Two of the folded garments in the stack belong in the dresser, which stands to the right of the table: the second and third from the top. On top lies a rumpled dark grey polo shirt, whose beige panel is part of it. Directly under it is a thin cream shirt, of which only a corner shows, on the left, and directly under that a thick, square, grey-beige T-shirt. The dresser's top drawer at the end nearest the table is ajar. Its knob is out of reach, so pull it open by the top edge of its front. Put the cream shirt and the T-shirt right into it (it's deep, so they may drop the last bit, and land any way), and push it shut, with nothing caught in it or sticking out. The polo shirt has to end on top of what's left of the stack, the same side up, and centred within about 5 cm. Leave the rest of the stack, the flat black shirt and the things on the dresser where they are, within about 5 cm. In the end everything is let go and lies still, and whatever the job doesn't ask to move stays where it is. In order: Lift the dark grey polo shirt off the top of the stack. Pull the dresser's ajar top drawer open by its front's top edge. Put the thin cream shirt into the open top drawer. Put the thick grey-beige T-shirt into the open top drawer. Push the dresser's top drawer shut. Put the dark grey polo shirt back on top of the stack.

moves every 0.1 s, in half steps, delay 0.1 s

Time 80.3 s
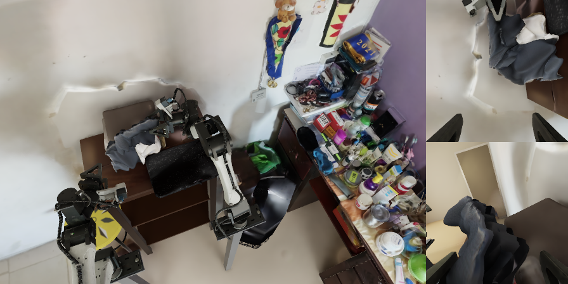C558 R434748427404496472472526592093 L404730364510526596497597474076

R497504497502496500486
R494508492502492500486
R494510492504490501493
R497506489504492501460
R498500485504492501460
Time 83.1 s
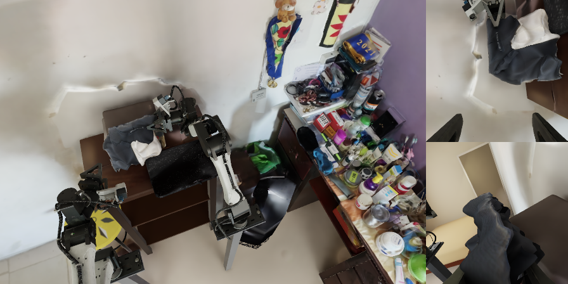C558 R433746427406497467469536588049 L404730364510526596497597474076

R508434510507508506490
R508436510509508506490
R508434510511508507490
R508434510511508507490
R508438510513508507490
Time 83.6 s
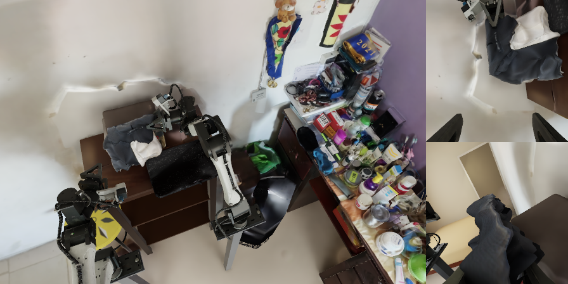C558 R433744426406497467469539587049 L404730364510526596497597474076

R505450512513508507490
R502470511509506506490
R500492510503506503490
R500506510
R500506508
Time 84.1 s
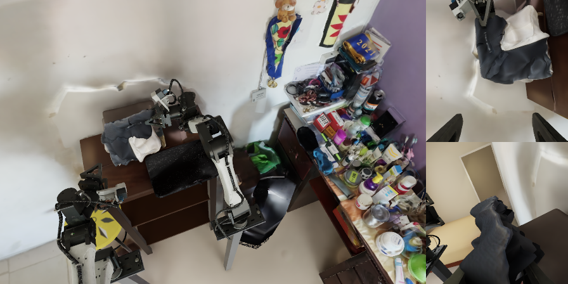C558 R433737426405496468468534589049 L404730364510526596497597474076

R500506508
R501506506
R501508504
R501508504
R501508502
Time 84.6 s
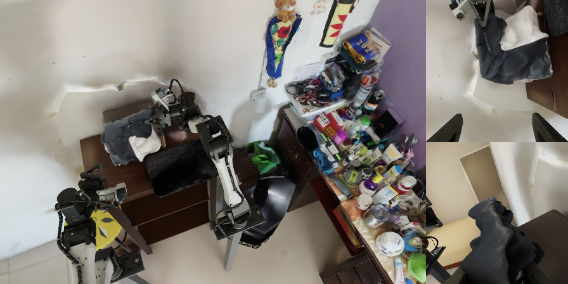C558 R433737427405496469469533589049 L404730364510526596497597474076

R501508502
R501508502
R502508500
R502508500
R500508500
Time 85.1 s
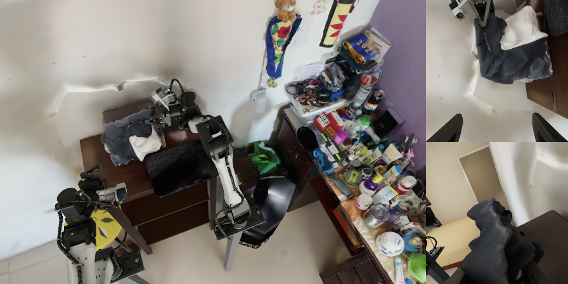C558 R433737427405496470470532590049 L404730364510526596497597474076

R500508498
R500508498
R500508498
R500506498
R500506498
R500506498
R500506498
R500506498
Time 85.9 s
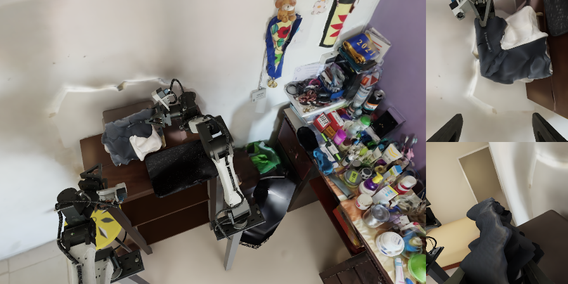C558 R433737427405496470470533590048 L404730364510526596497597474076

R499504498
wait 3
R499496506488500497490 L510506509504496499500
R499488512479502495490 L522510520511492498500
R500480518468506494490 L528512528515488499500
R500472525463508493490 L521502532521480499500
R501466529461508492490 L510490535525474500500
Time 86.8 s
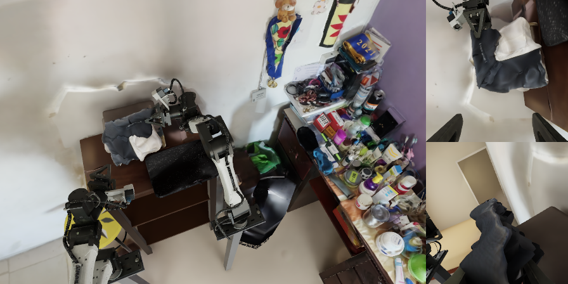C558 R433737428404495472473543586048 L411736367513525596496597476076

R501462531461508492490 L505488538525470498500
R500460533459508492490 L503488540525470498500
R500460533458510494490 L503484538528470496500
R500464535458510494490 L504480536530470495500
R500466533462510495490 L502474533530472495500
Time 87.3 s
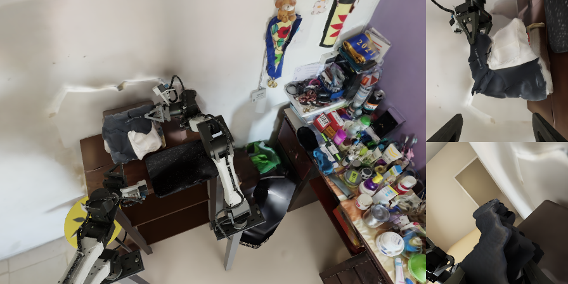C558 R433735432403494477479563574048 L418741373505518598496598482076

R501466529470508495490 L496466526528476495500
R501472529470508495490 L486460515526480494500
R501474531466508496490 L484458506522484493500
R502474533466508496490 L487466503516490494500
R502476533466508496490 L493478502509494496500
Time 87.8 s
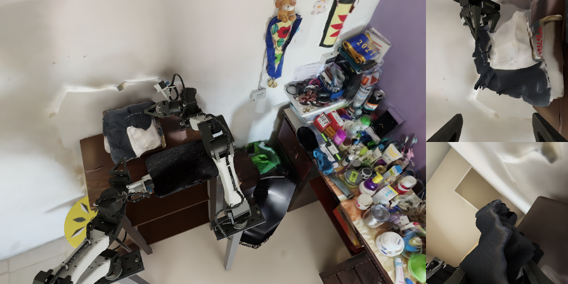C558 R433734436402494482484577562048 L418739376496509600497600491076

R501480531470506497490 L496486501507494496500
R501486529470506495490 L496488501505494497500
R499490529468506494490 L498490501505496497500
R499492529470506495490 L498496501
R501492523476504496490
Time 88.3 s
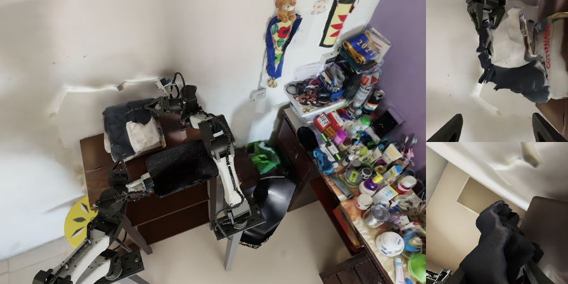C558 R433733439401495487489586550048 L418738377494506600499600493076

R500490518484502498490
R501490515490502500490
R499490512494500501490
R500490510
R500490510
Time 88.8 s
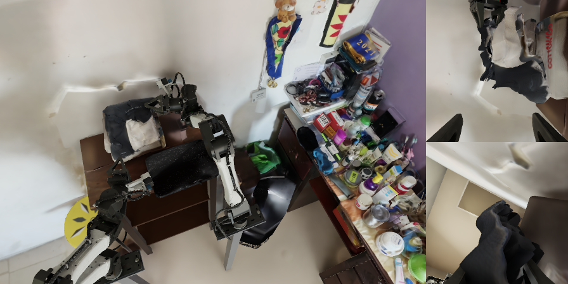C558 R433733440401495489490589545048 L417737377494506600499600494076

R500490508
R501492504
hold
hold
hold
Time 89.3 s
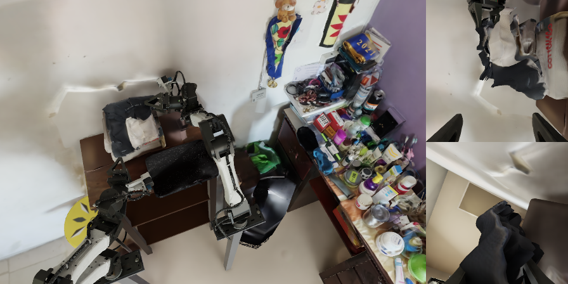C558 R433732442401494489490589544048 L417738377494506600499600494076

hold
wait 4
L508512516502502484518
L515524532505506470518
L520530544510506457510
L522526546516508450500
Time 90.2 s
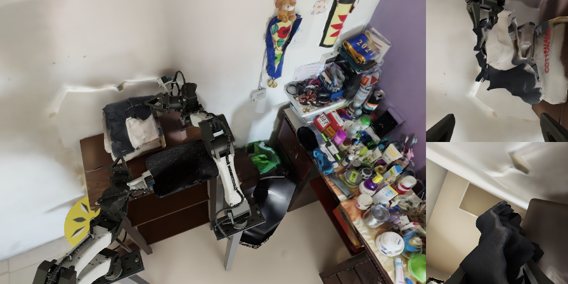C558 R433732442401494489490589544048 L419745381495510599507599490093

L522504545524508444500
L522484546531508440500
L522480546532508438500
L521478550534508438500
L518466552534508445500
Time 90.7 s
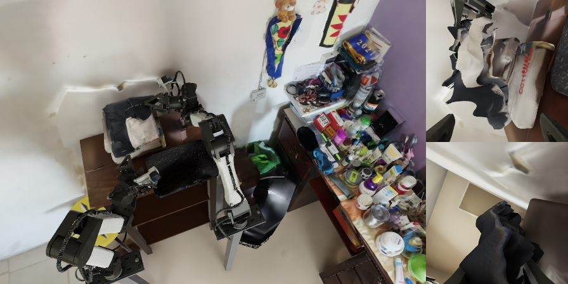C558 R433732442401494489490589544048 L424757389500509600537593492093

L517456556535506449500
L508442551534504463500
L503444548529502476500
L498450543524502485500
L498460543518502492500
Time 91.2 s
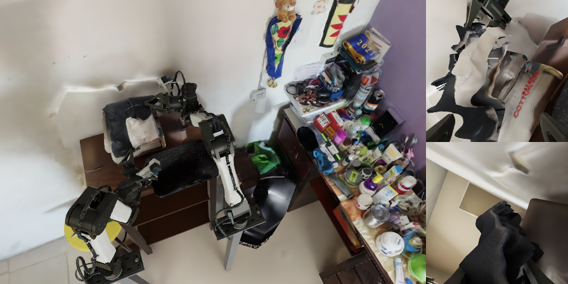C558 R433732442401494489490589544048 L427754398502496600555584502093

L498472543514502495500
L499476545513502497500
L498480533509502498500
L497482530509502498500
L497482528509502498500
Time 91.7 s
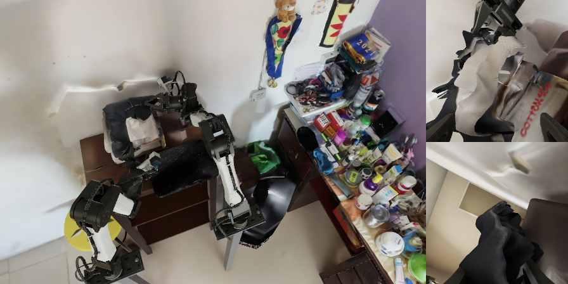C558 R433732442401494489490589544048 L427752403502492600556583506093

L496482532509502498500
L496486526506502499500
L496486524506500499500
L496486526506500499500
L497486530506500499500
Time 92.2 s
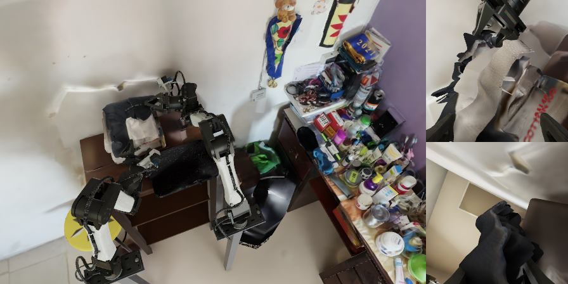C558 R433732442401494489490589544048 L427751407502489599556582508093

L495488530506500499500
L494490523
L494492517
L495492513504502501460
L495492513504502501460
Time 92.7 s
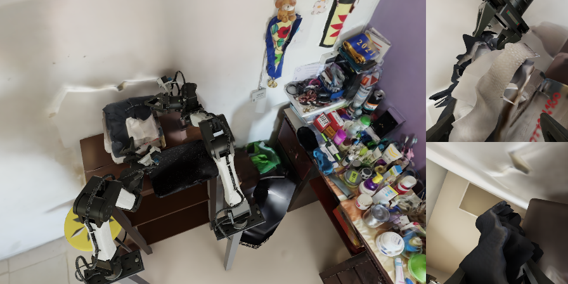C558 R433732442401494489490589544048 L427750409502488599557582509075

L495492513504502501460
L501498513502502500460
L501498513502502500460
R497498495 L500498508500502500460
R496498493 L501498506500502502460
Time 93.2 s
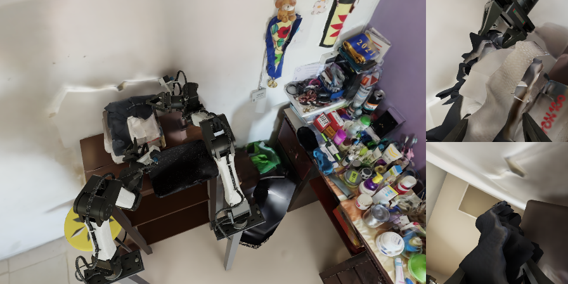C558 R434732443401494491491589544048 L427749410502486599557582510054

R496498493
R496498491
R496498491
R496498491
R496498491
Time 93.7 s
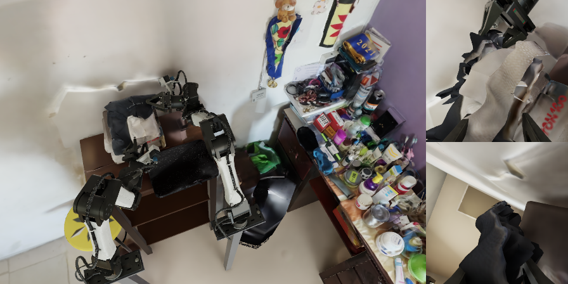C558 R434732444400494492491589544048 L426749410502486599557582510054

R496498491
R496498491
R496498491
R496498491
R496498491
R496498491
R496500491
R496498491
R496498491
R496500491
R496498491
R496498491
R496498491
R496500491
R496498491
R496498491
R496500491
R496498491
R496498491
R496500491
R496498491
R496498491
R496498491
R496498491
R496498491
R496498491
R496498491
R496498491
R496498491
R496498491
R496498491
R496500491
R496498491
R496498491
R496498491
R496498491
R496498491
R496498491
R496498491 L503498495
R496498491 L503498488
R496498491 L502498482
R496498491 L501498478
R496498491 L501498478
R496498491 L503498478
R498498491 L501498478
R498500493 L501498480
R498500493 L499498479
R498498493 L501498480
R499498496 L500498484
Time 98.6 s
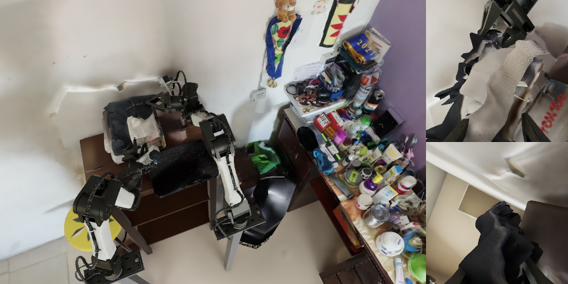C558 R434732443401494490491589544047 L426749409502486599557582510053

R504500501 L500498490
R507500506 L501500494
R506500508
R508500508
R508498508
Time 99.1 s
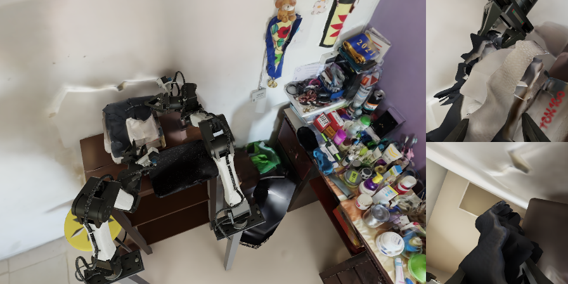C558 R433732442401495489490589544047 L426749408502487599557582510053

R506498508
R506500508
R506498508
R506500508
R506500508
R506500508
R504498507
R502500507
R501500504
R501500504
R501498504
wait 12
R500500500498502500526
R500500500498502500526
R500500500500502500521
L495494503502498499460
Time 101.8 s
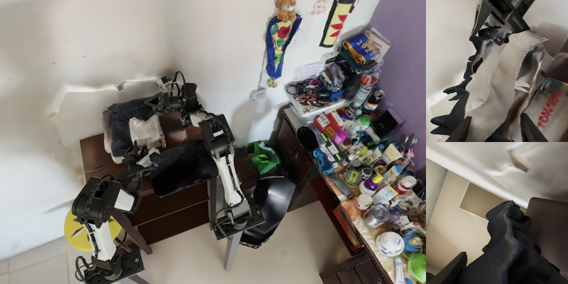C558 R433732442401495488490590543071 L427750407504488599556583508049

L491490502505496497460
L491490502505496497460
L491490502505496497490
L491490502505496497490
L491490502505498497490
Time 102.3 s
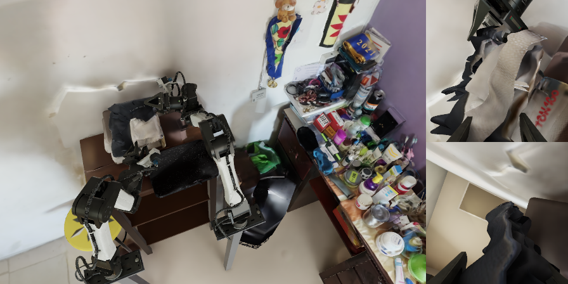C558 R433732442401495489490590543071 L427750407504488599556583508048

L495490503
L498490501
L498490501
L498490501
L498490501
L498490501
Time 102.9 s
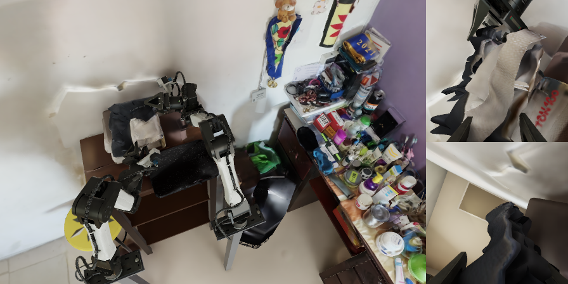C558 R433732442401495489490589544071 L427750407504488599556583508048

L498490501
L498488501
L498490501
L498490501
L498490500
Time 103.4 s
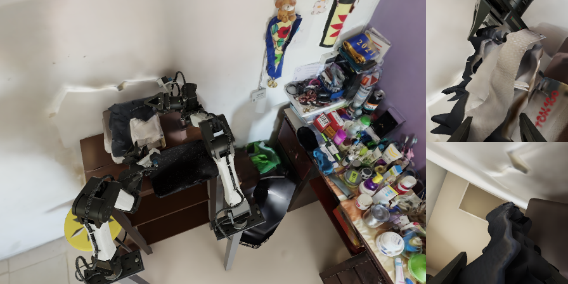C558 R433732442401495490491589544071 L427750408503488599556582508048

L498490500
L498490500
L498490500
L498490500
L498492500
L500492500
L500492500
L500492500
L500490498
L500490498
L499490498
L499490498
R524506502500498500522 L500490498
R549512504500498500522 L499490498
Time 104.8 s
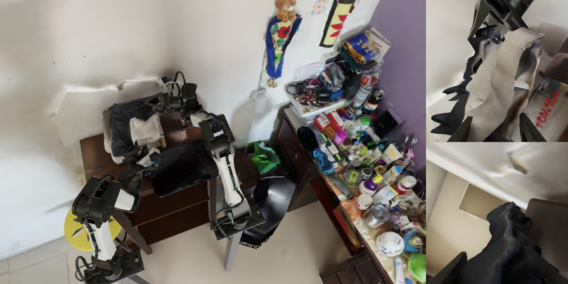C558 R433732442401495490491589544082 L427750408503488599556582508048

R568516506500498500511 L499492498
R582512510 L499492498
R583504506506500501500 L498488508502494511490
R581498497510498500500 L493484519499488522490
R581486487516498500500 L493482529497484530490
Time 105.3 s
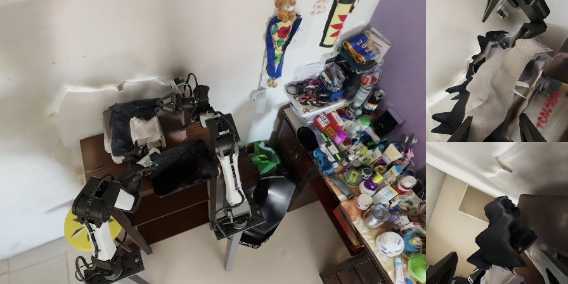C558 R448736444400495492493590543093 L427749409503487599554584509048

R586478484521500499500 L489488534493480535490
R565480485519500498500 L491502527488484530490
R565482485523502497500 L495518528482486533490
R563488485523502497500 L495530530477486534490
R556498489516500496500 L497536530474488531490
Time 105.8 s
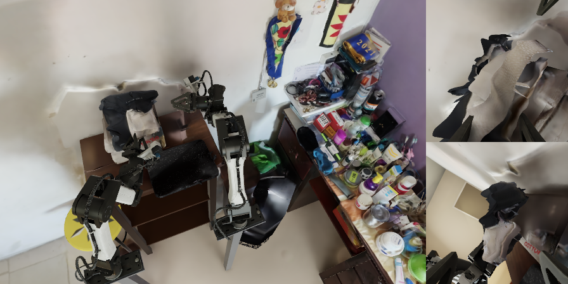C558 R463731441400497493494584554093 L425742413496480598540589520046

R557502495514502495500 L498546533472488530490
R548506495509502496500 L498558533468490529490
R543508492507500498500 L500564533466490529490
R538510495505500497500 L501564529467492525490
R532510497 L502562525468494523490
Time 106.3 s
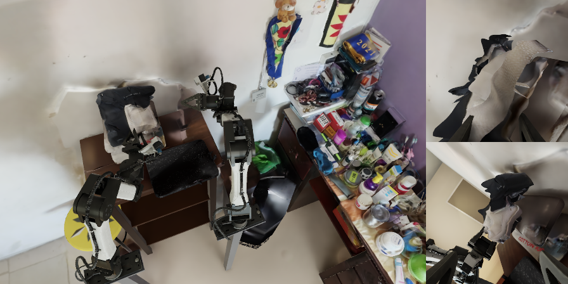C558 R473729440400499496497578562093 L423740417492480598529593522046

R523510497 L503558521469496519490
R515510498 L502558525469494519490
R509512498 L502556527470494521490
R506514501 L501558531470494523490
R506512501 L501560531469492525490
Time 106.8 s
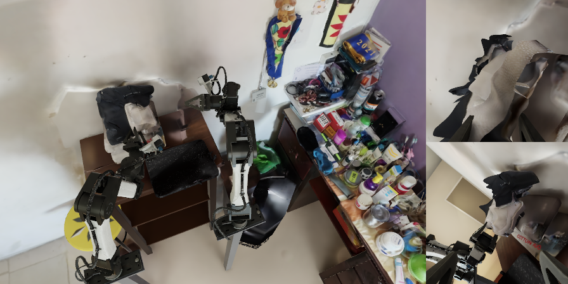C558 R475728439400499496497577564093 L423741419490480598522595521046

R505512503 L501560529468494523490
R505512503 L503558523469496519490
R503510503 L504556517470498515490
R503508503 L505556514472498512490
R501506502 L507554514472498512490
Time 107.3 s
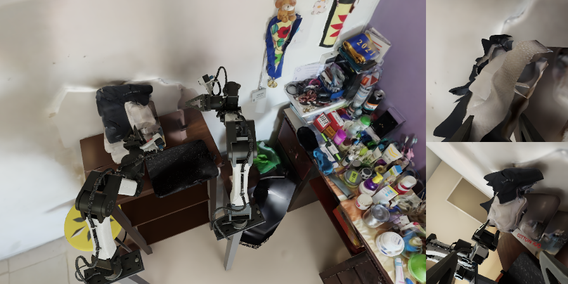C558 R476729440400500496497578562093 L422742421489482598516597520046

R500506502 L507554514473498510490
R500504502 L507550512473500508490
L508548508476500506490
L507544506478500505490
L505536505483500504490
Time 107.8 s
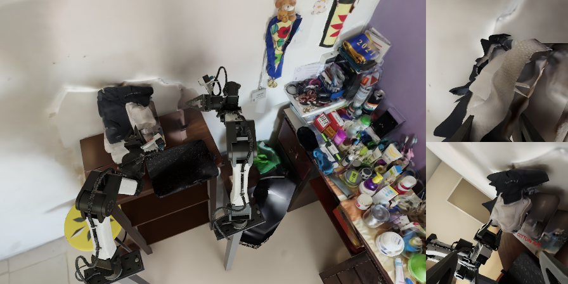C558 R476730440400500496497579562093 L422745422488487598513598514046

L503526503487500503490
L503516503491500502490
L502508500
hold
hold
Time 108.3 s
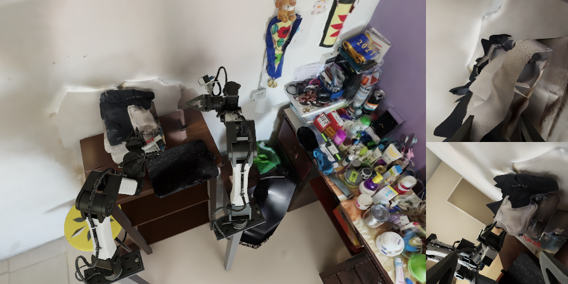C558 R476730440400500496497579562093 L422749423488493599511599508046

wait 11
L499500504
L496502509502500499490
L495506513504500499490
L495506513
L496512516
L495514519504502501490
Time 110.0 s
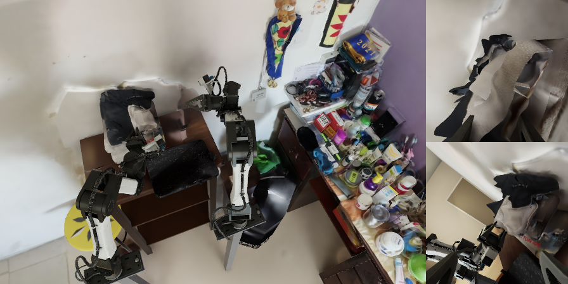C558 R476730440400500496497578562093 L422749423488493599511599509046

L500500500500500500490
L500500500
hold
L494498501
L495502497
L496508493502502500490
L496508491
L496514493504502501490
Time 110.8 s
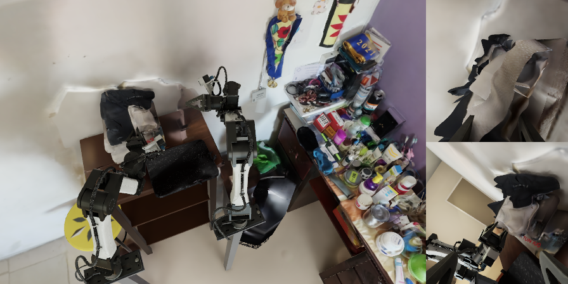C558 R476729440400500496497578562093 L422750423488492599511599509046

L496520493506502501490
L496524493505502503490
L497530495505504503490
L497534495503504505490
L497534495503504505490
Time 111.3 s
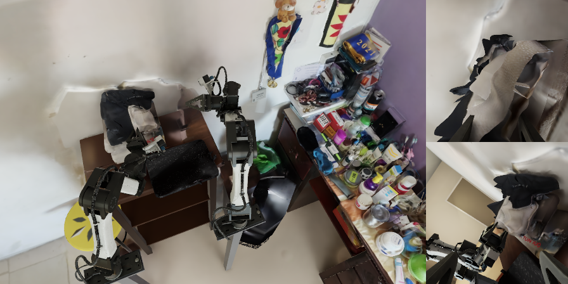C558 R476730440400500496497579562093 L422750423488489599512598513046

L497538495501504504490
L497540497501504504490
L495538497
L493534496
L491526496
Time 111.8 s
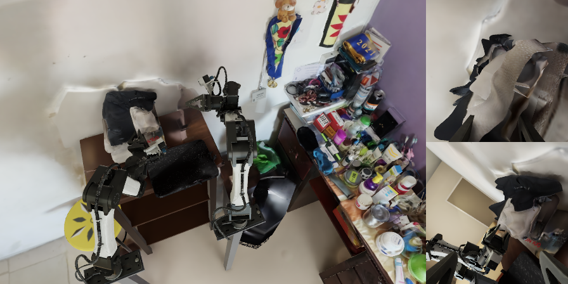C558 R476730440400500496497579562093 L423753423490487599511598514046

L491522496
L489522495
L489518495
L489510495
L489504493
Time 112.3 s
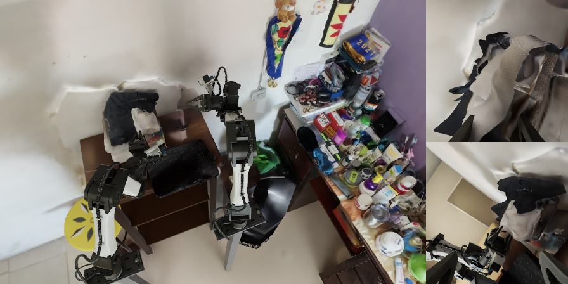C558 R476730440400500496497579562093 L423756423492488599510599513045

L491502496
L491500496
L491498496
L493496496
L494494499
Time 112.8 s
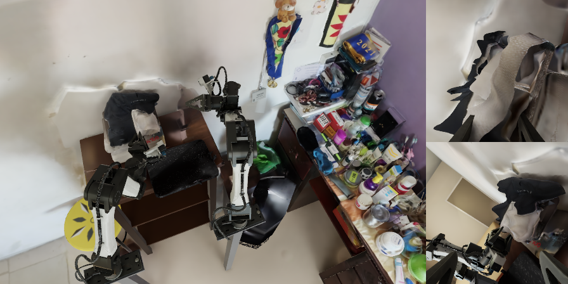C558 R476730440400500496497579562093 L423757423492489599509599512045

L496492499
L496492499
L496490499
L496490499
L496492499
L496490499
L496492499
L496492499
L498492500
L498492500
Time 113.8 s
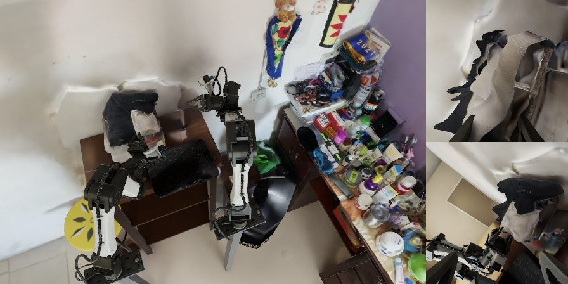C558 R476730440400500496497579562093 L422757423491489599509599512045

L500492500
L500492500
L500492500
L497492503
L494492507
L491490510
L489490512
L486490515
L487492518
L494492517
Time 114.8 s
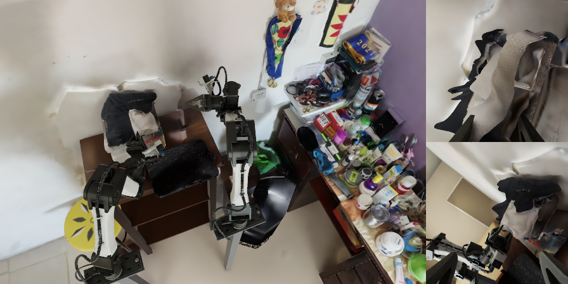C558 R476730440400500496497579562093 L420756423489487599509599514045

L501494515
L505496512
L505496512
L505496512
L505496512
L508496510
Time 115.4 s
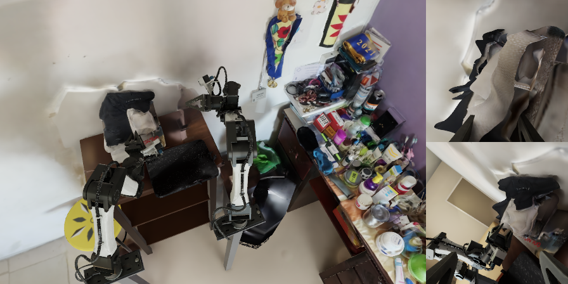C558 R476730440400500496497579562093 L418756424489487599510599514045

L500500500500500500490
hold
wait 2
L500500500500500500514
L500500500500500500512
L500500500500500500510
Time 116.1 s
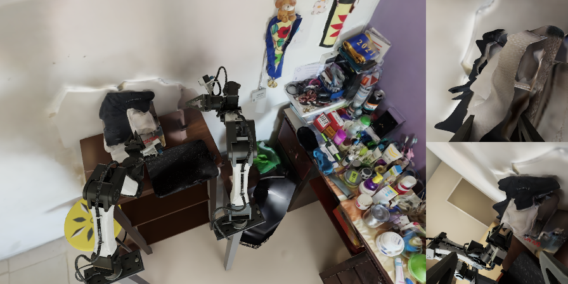C558 R476730440400500496497579562093 L417756424488487598510598514056

L508500500
L510500500
L510500500
L509502496500502502526
L510502494500502502526
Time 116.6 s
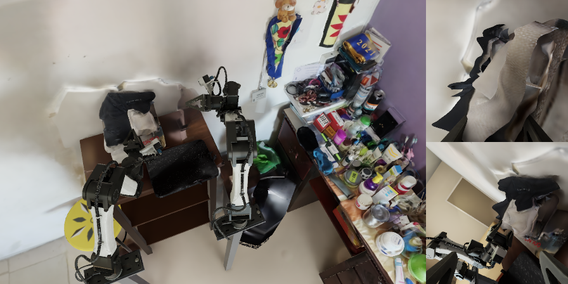C558 R476730440400500496497579562093 L417756424487487598510598515068

L510504492500504502514
L513506491
L513508491
L513508491
L513508491
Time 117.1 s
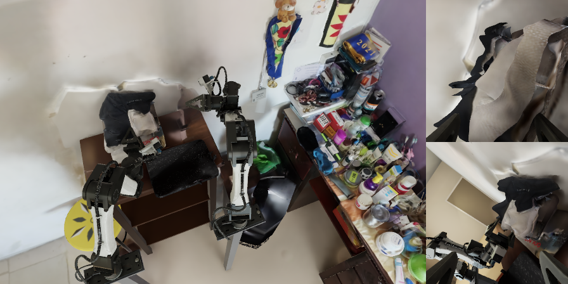C558 R476730440400500496497579562093 L417755424487486598510598516081

L513508491
L513508491
L511508490
L508506492
L505502495
